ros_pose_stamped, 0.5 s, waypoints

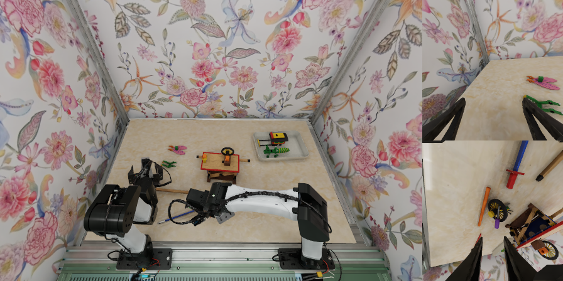R 168 12 101, 38 -13 -92, 83 49 27, 32. L 344 353 116, 93 35 -12, 32 -92 -22, 92. Camera -137 60 876, 64 -1 -77, 0 -100 1
right_pose: {position: {x: 0.1679, y: 0.0117, z: 0.1014}, orientation: {x: 0.502, y: 0.840, z: 0.040, w: 0.201}}
right_gripper: {position: 0.0321}
left_pose: {position: {x: 0.3439, y: 0.3531, z: 0.1164}, orientation: {x: -0.745, y: -0.051, z: -0.637, w: 0.190}}
left_gripper: {position: 0.0920}

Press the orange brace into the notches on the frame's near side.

right_pose: {position: {x: 0.1752, y: 0.0066, z: 0.1061}, orientation: {x: 0.504, y: 0.827, z: 0.039, w: 0.248}}
right_gripper: {position: 0.0309}
left_pose: {position: {x: 0.3439, y: 0.3531, z: 0.1165}, orientation: {x: -0.745, y: -0.051, z: -0.637, w: 0.190}}
